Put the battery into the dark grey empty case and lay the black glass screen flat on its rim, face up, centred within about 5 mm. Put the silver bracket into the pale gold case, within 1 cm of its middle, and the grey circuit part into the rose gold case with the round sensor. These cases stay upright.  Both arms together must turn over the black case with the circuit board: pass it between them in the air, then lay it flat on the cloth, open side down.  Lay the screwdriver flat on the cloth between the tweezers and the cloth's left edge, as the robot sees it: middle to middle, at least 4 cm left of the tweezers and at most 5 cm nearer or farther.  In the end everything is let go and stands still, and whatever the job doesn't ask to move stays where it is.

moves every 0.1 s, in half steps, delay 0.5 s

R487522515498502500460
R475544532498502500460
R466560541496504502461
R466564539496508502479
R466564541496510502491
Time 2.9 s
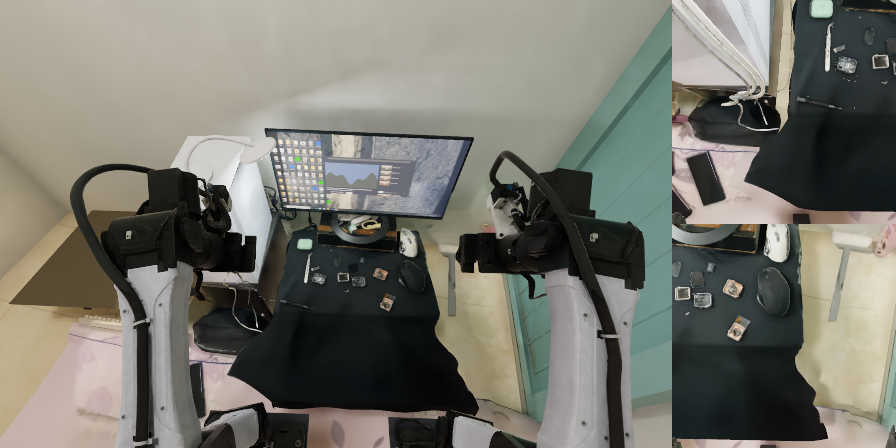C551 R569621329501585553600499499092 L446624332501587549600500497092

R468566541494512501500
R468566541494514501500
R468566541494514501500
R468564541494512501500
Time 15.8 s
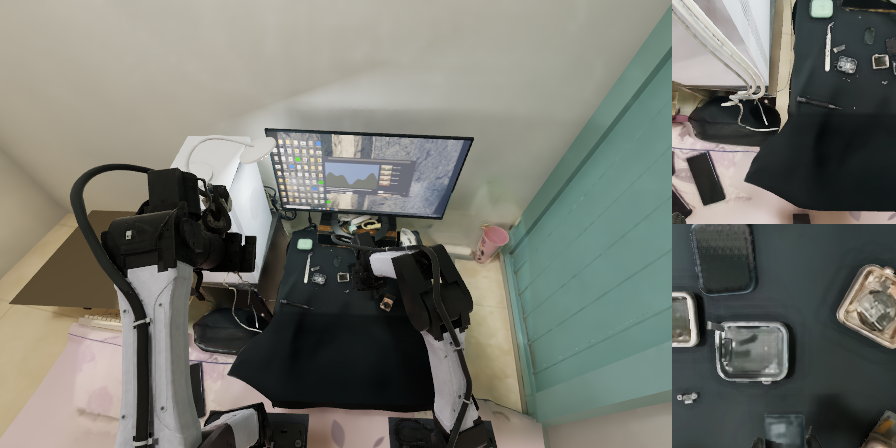C551 R523719367500596529600499504017 L446624332501587549600501497092

R474504548
R472520546502500500500
R478548524
R483558514492498497500
R489548509494500497500
R491540507
R491538505
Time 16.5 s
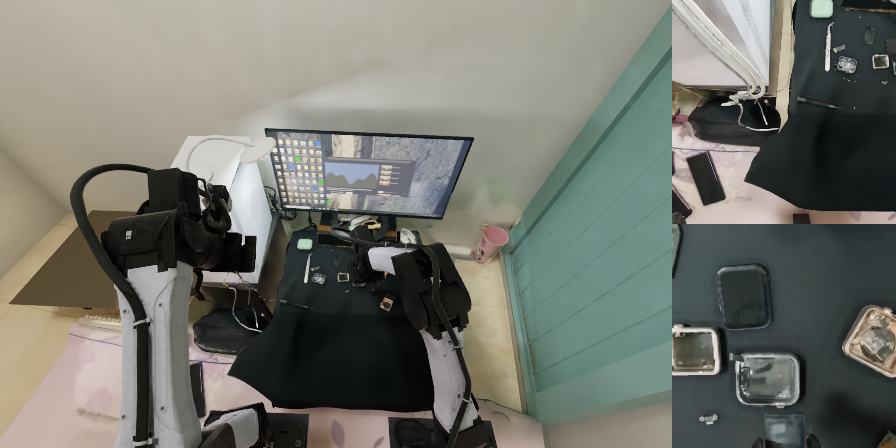C551 R520716373498594533600500504017 L446624332501587549600501497092

R491540505
R494542501
R496538500496500498500
R496538498494500497500
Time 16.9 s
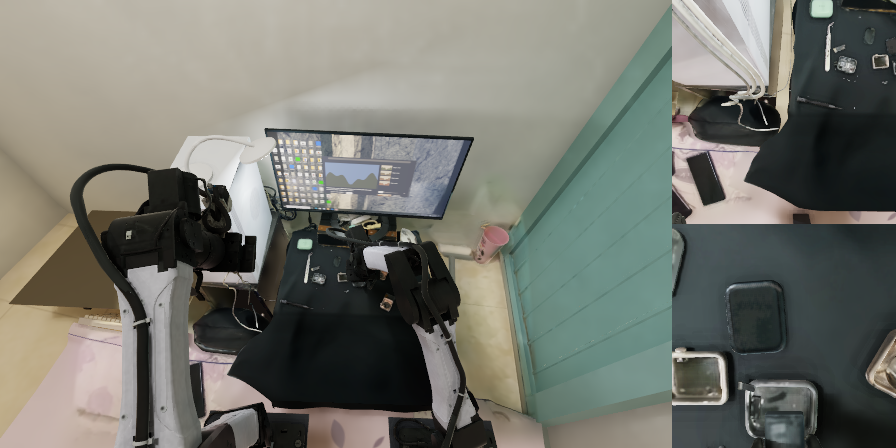C551 R518721375499595531600500505017 L446624332501587549600501497092

R499542494494500497500
R499542494494500497500
R496536496
R496534496494502497500
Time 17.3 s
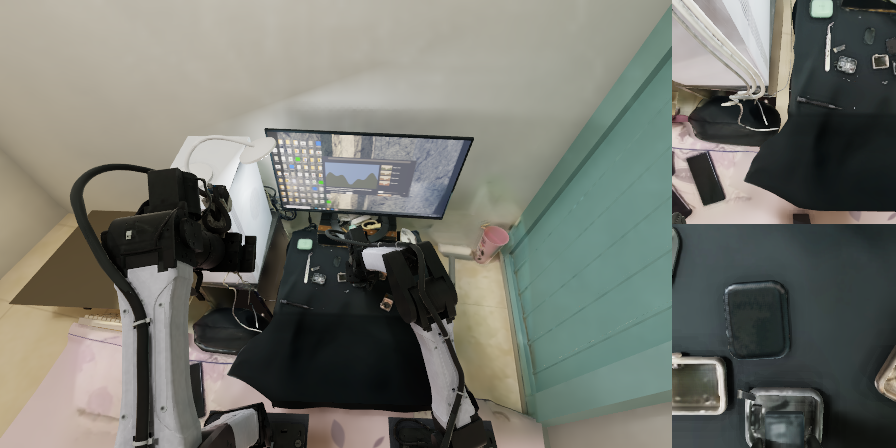C551 R518723376498595531600500505017 L446624332501587549600501497092

R496532496
R496530498
R496526498
R496526500
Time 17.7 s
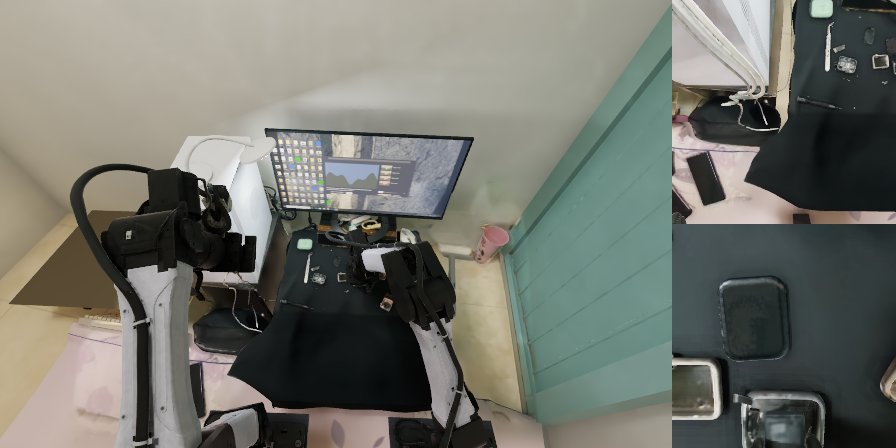C551 R518725375499595531600500505017 L446624332501587549600501497092

R498522498
R498512500
hold
hold
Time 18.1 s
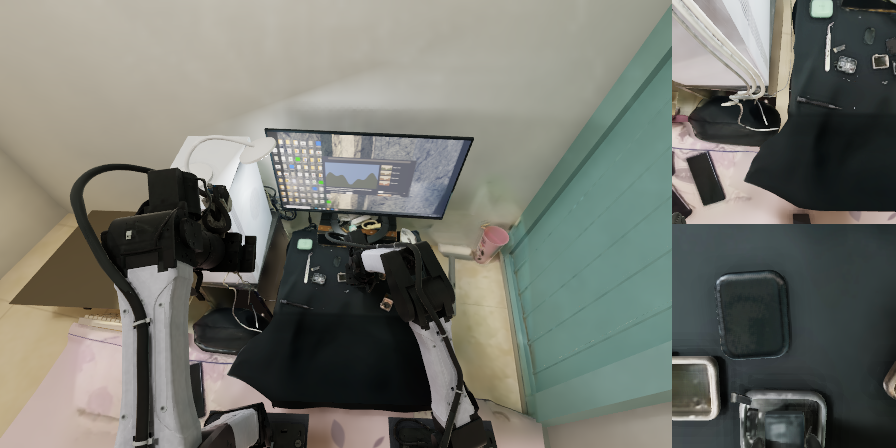C551 R518726375499595530600499505017 L446624332501587549600501497092

hold
R502502496
R502502498
hold
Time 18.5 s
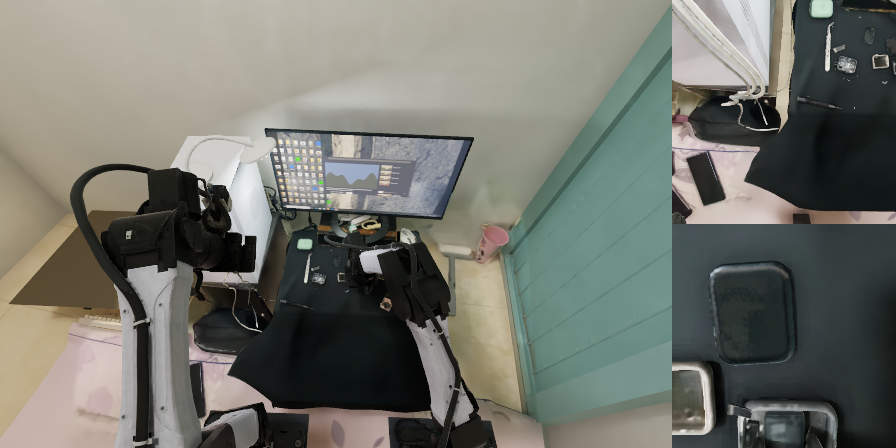C551 R517729375499596529600499505017 L446624332501587549600501497092

hold
hold
R502500498500500500514
R502500498500500500506
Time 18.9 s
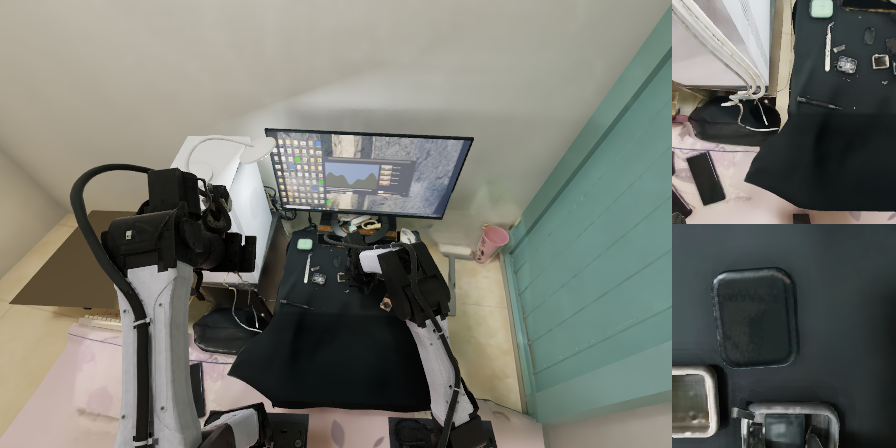C551 R517729375499596529600499505017 L446624332501587549600501497092

hold
hold
hold
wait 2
R497472510506500503500
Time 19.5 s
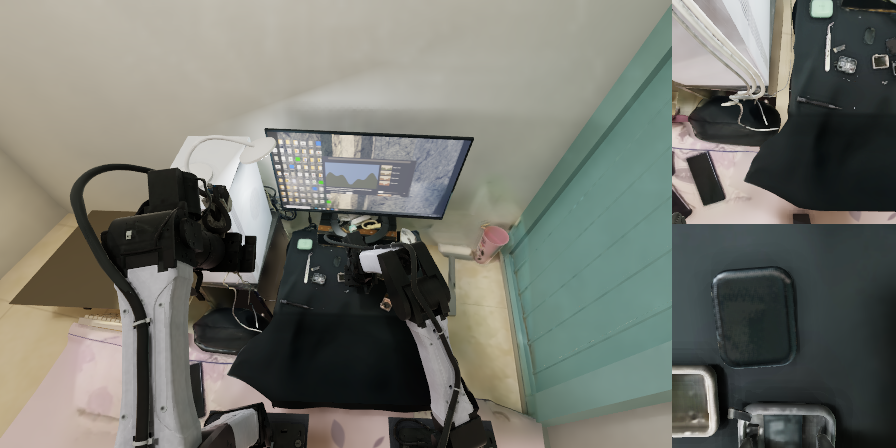C551 R517729375499596529600499505023 L446624332501587549600501497092

R494444524512500505500
R489422529518500506500
R487402537521500508500
R491404527516500505500
R497424512506500503500
R497436514500494498500
R491430531502488498500
R486442547508486501500
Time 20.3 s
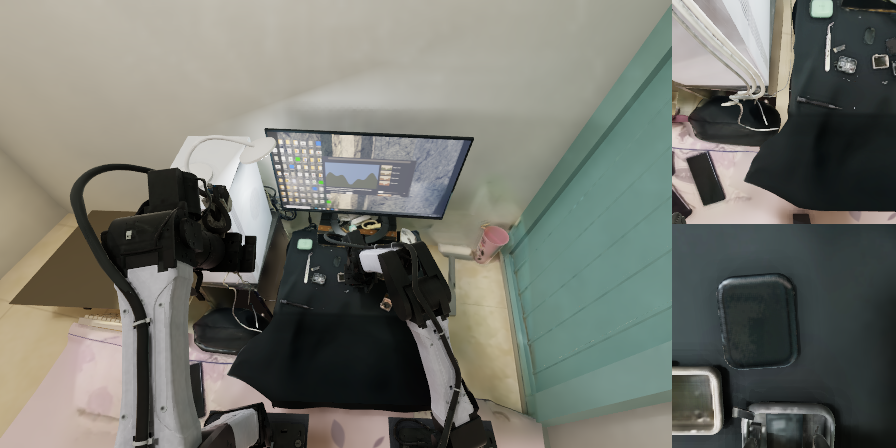C551 R517727376499595531600500505023 L446624332501587549600501497092

R488468539510488503500
R496496522506490501500
R497510512502492500500
R497514512502494500500
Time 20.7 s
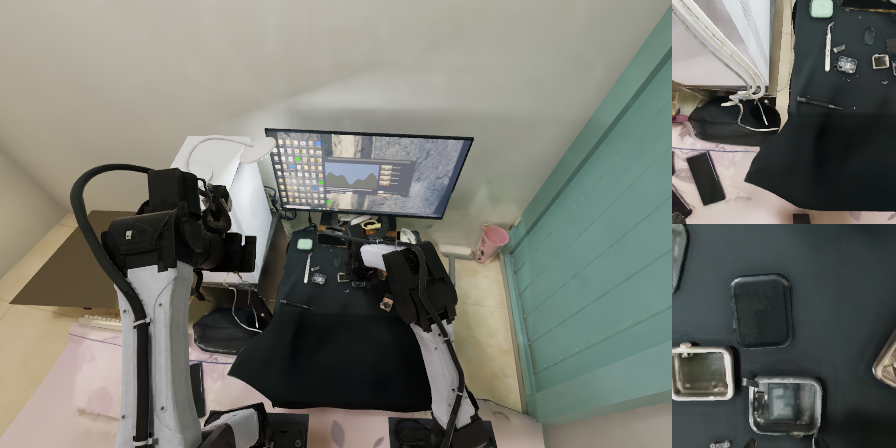C551 R517719376500596528600499506023 L446624332501587549600501497092

R499516514
R499514516502496502500
R499510516
R496502518504494502500
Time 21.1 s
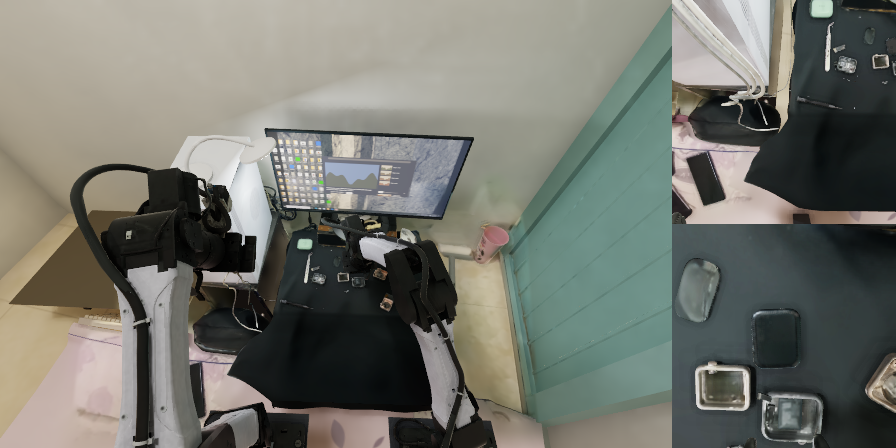C551 R516716380498595531600498510023 L446624332501587549600501497092

R494496518504494502500
R494492520504496502500
R494492518504496502500
R497494514
